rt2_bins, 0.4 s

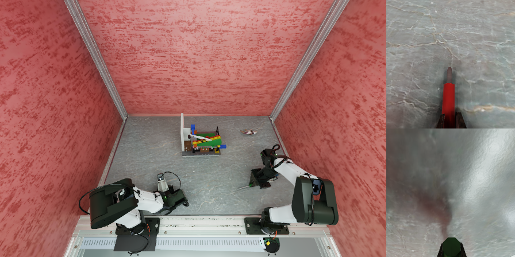R 191 -277 37, -6 27 -96, -97 -24 -1, 14. L 197 212 13, 78 25 -58, 30 -95 -1, 11. Camera -126 56 892, 64 -1 -77, 0 -100 1

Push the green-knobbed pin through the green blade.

0 131 135 128 130 94 171 255 128 128 128 128 128 128 255
